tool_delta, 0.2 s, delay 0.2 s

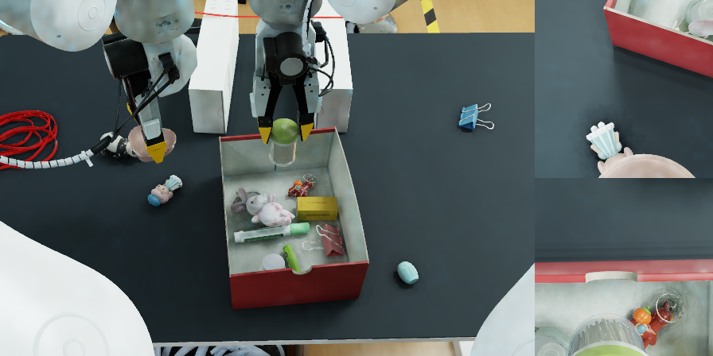R 36 698 640, 0 100 0, 99 0 10, 49. L -168 682 616, 0 100 1, 42 1 -91, 68. Camera 843, 1 78 62, 100 -1 0

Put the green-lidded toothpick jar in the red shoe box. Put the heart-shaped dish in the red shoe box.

R511486577500499500456 L500500500500500500459
